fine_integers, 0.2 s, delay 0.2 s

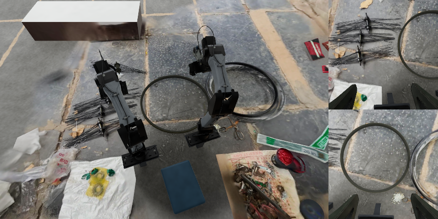R 287 -248 424, 43 2 -90, 2 -100 -1, 84. L 277 233 427, 44 -2 -90, -5 -100 0, 87. Camera -344 167 1143, 52 -17 -84, -32 -95 0
28736,-24767,42394,-30475,-224,-6871,8416,27676,23326,42656,30473,-706,7080,8716

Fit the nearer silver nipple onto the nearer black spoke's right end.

30531,-25364,37063,-30834,-1731,-5742,7476,27320,19484,39791,29365,-3470,7601,8092
